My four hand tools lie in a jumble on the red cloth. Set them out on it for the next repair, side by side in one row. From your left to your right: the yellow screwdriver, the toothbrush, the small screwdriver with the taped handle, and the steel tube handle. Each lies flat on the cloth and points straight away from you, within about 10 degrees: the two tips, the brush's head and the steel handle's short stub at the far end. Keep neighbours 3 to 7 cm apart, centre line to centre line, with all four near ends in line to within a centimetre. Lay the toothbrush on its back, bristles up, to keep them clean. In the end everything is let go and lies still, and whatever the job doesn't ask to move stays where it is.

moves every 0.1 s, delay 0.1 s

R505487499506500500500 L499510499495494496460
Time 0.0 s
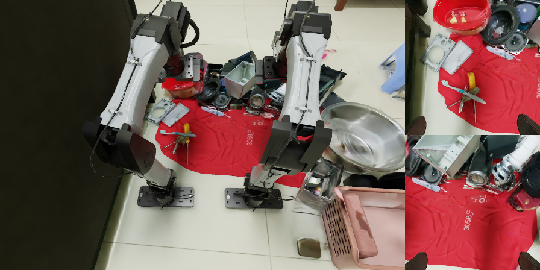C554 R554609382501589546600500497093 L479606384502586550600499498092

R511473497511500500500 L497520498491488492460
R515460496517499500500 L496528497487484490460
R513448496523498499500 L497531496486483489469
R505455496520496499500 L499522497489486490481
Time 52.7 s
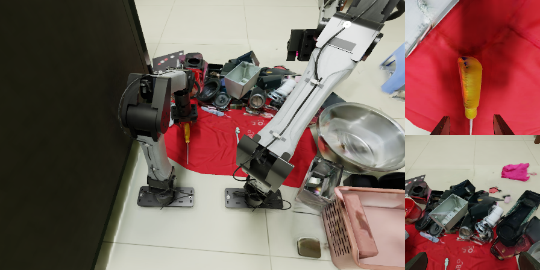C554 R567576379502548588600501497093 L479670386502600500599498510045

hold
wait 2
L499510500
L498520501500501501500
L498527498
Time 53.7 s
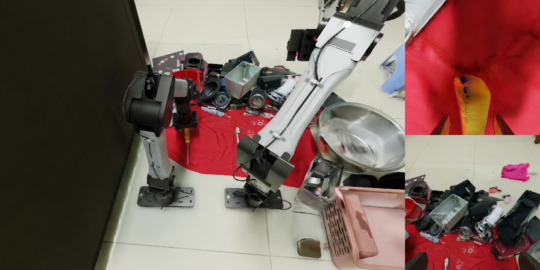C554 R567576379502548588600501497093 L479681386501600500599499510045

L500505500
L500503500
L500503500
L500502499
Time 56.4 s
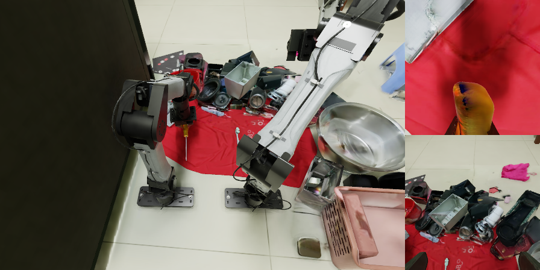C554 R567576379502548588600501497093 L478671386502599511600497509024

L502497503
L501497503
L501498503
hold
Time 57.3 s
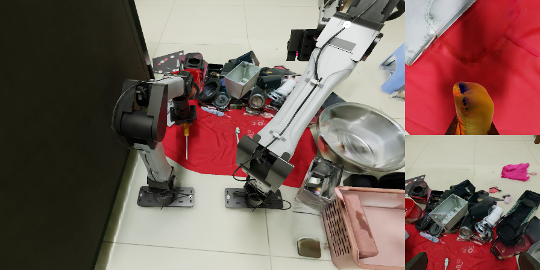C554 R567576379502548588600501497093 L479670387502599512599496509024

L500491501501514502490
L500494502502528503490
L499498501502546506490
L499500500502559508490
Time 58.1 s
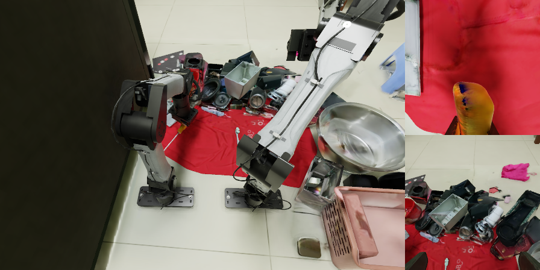C554 R567576379502548588600501497093 L479667387503599511574506433024

L500500500503573510490
L500500499502573510490
L499501499502573510490
L499501500502573510490
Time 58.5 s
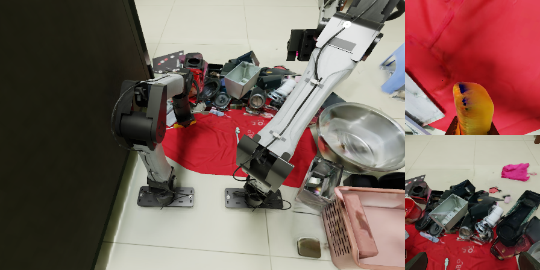C554 R567576379502548588600501497093 L480667387502599512514511402024

L499501500502568509490
L499501500502562508490
L510501491500550510490
L521501483498540512490
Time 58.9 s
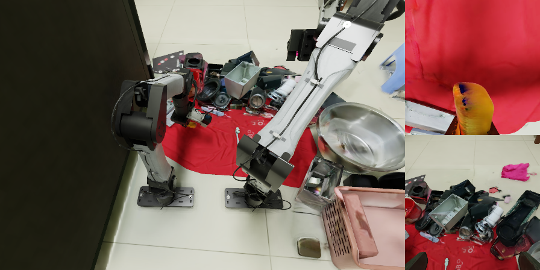C554 R567576379502548588600501497093 L480667387502599512454511412024

L527501478497532514490
L526502476497527515490
L524501479497524515490
L524501481497523515490
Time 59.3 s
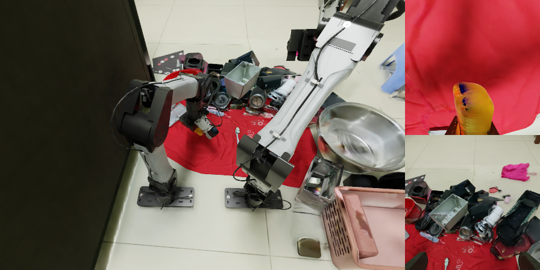C554 R567576379502548588600501497093 L491667378492599508427500431024

L524503482496522516490
L524506480494521516490
L523507480493521516490
L524506481493521516490
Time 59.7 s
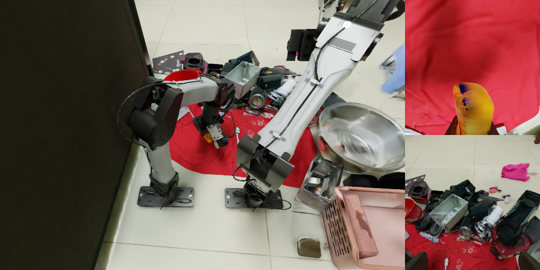C554 R567576379502548588600501497093 L502666370481598505414486451024

L525506481493521516490
L526507480492521515490
L526508480491521515490
L526508479491520515490
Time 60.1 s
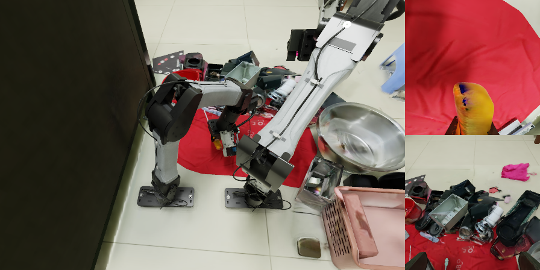C554 R567576379502548588600501497093 L512666363468595502409469473024

L525514480490520515490
L522517482490518514490
L514517487492514512490
L506521492494510509490
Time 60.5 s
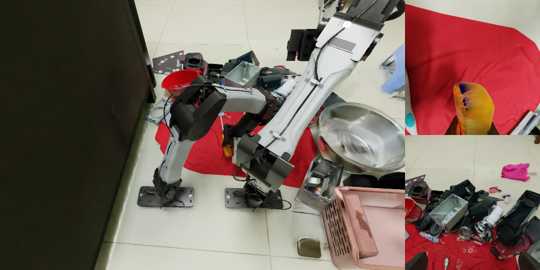C554 R567576379502548588600501497093 L521668356456590500410456493024

L501522496495507506490
L499524497496505506490
L498523497497505505490
L497521497497505505490
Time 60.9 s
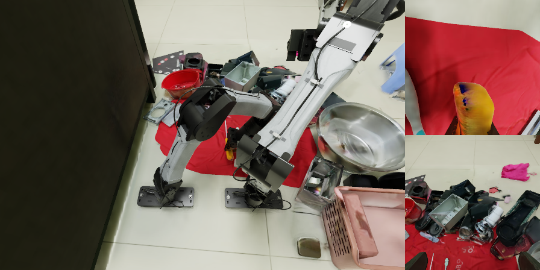C554 R567576379502548588600501497093 L522673356455589500411455497024

L495520496497505506490
L493521495496504507490
L493521495496504507490
L493521495496504506490
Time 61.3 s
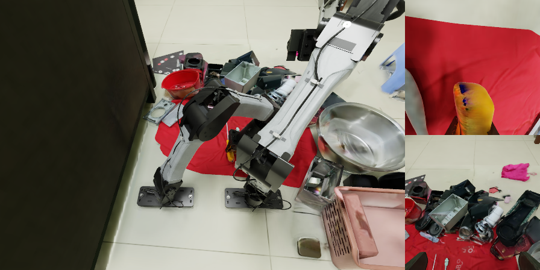C554 R567576379502548588600501497093 L523675356454589500411454498024

L493518495497504505490
L492515495497504506490
L490513494497504506490
L489513494497504506490
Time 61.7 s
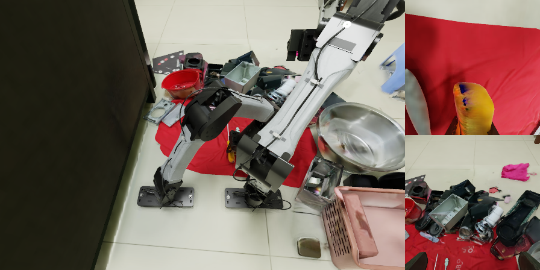C554 R567576379502548588600501497093 L524677356455589500411455499024

L489513494497504506490
L489513494497503506490
L491510496497503506490
L495506498498502504490
L497503500
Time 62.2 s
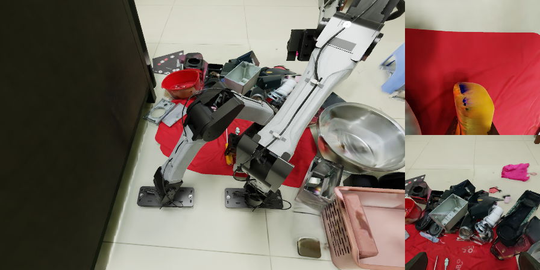C554 R567576379502548588600501497092 L522680355450587499413450503024

L498501500
hold
hold
hold
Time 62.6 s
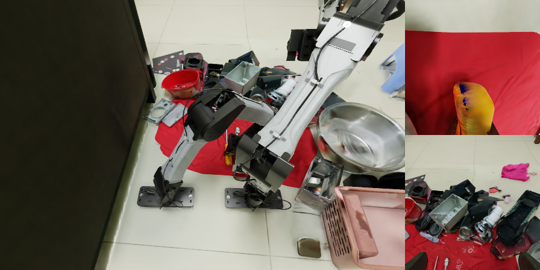C554 R567576379502548588600501497092 L522680355450586499414450503024

L499500499500500500514
L500500500500500500510
L500499500500499500508
L503501500
L503501500
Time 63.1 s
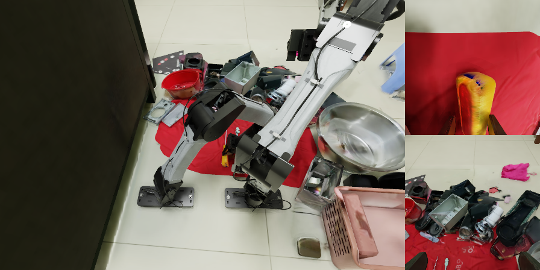C554 R567576379502548588600501497092 L521680355448586500414448504034

L502501500
L503489501502500495500
L504477502503501493500
L507463506505498486500
L510450510505496481500
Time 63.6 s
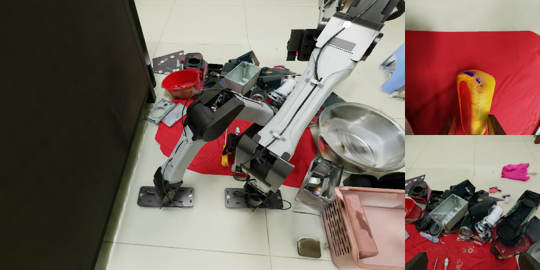C554 R567576379502548588600501497092 L522677355452588502412452503034

L511447513504492478526
L511449516502489477526
L514451517501488476513
L514450516501488475500
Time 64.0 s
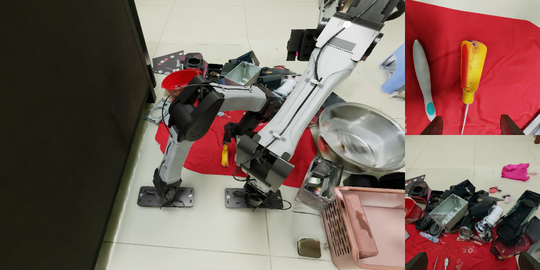C554 R567576379502548588600501497092 L524665360469595503405469494059

L515448515500487475500
L515446515499487474500
L512459509499491481500
L507472502499494488500
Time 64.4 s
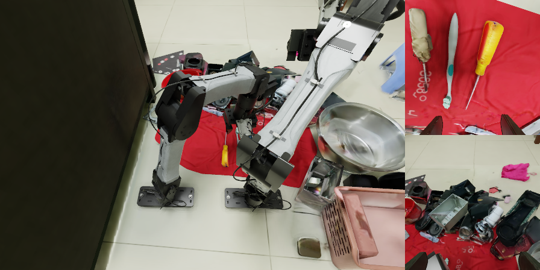C554 R567576379502548588600501497092 L529651366493600501402493480059

L504482497499497493500
L503485499500497494500
L502485500501497495500
L502485500501497495500
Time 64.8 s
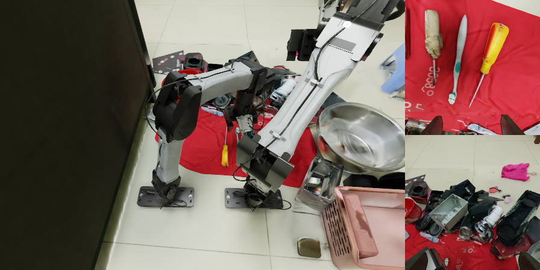C554 R567576379502548588600501497092 L529650366495600499402495480059

L501486501501498496500
L501489501501498496500
L500495501
hold
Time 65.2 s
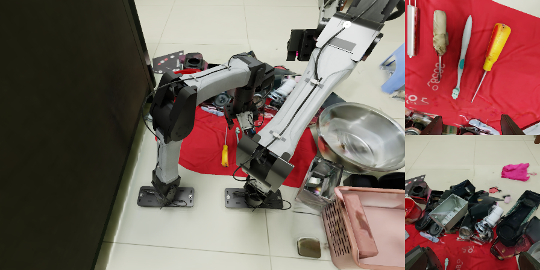C554 R567576379502548588600501497092 L530646366499600500402499478059

hold
hold
hold
hold
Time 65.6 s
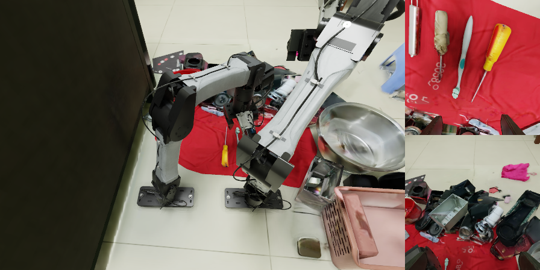C554 R567576379502548588600501497092 L530646366500600500402500478059

hold
hold
hold
hold
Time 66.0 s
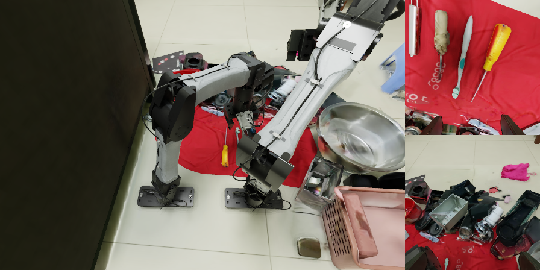C554 R567576379502548588600501497092 L530646366500600500402500478059

hold
hold
hold
hold
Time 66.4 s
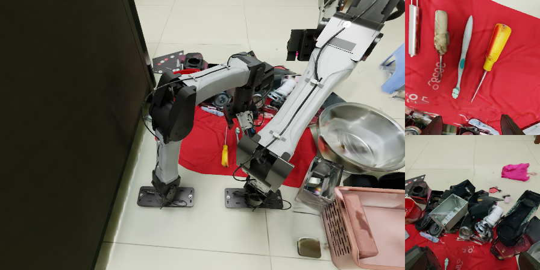C554 R567576379502548588600501497092 L530646366500600500402500478059

done
